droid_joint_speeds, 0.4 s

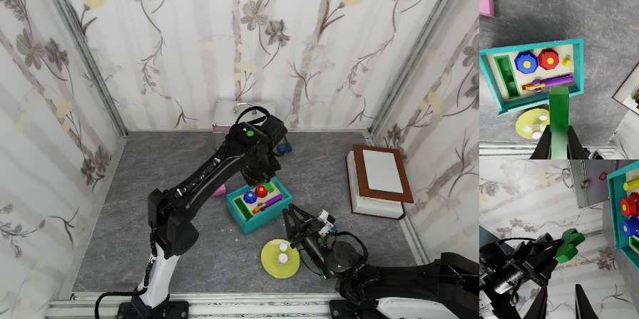R joints 60 65 6 68 30 105, 227 -86 210, 87 48 10, -8 33 -94, 29. L joints -45 120 129 -80 3 -71, 326 -20 224, 21 -24 -95, 38 -87 30, 16. Camera -127 59 881, 63 -1 -78, -1 -100 0

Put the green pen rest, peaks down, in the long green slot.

[0.00, 0.00, 0.00, -0.01, 0.00, -0.01, 0.69, -0.02, -0.13, -0.83, 0.40, -0.11, -0.04, 1.00]
